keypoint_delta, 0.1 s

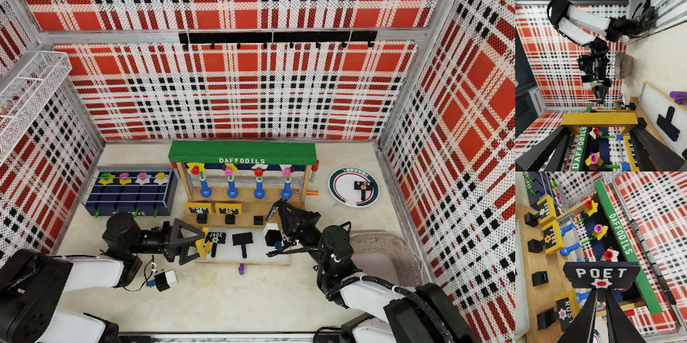R 62 673 435, -57 1 82, 34 -91 24, 13. L -143 676 335, 100 -1 -3, 1 100 0, 77. Camera 877, -1 77 64, 100 1 0

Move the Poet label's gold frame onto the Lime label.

R537500515533494521536526518 L499499500500461503501543505
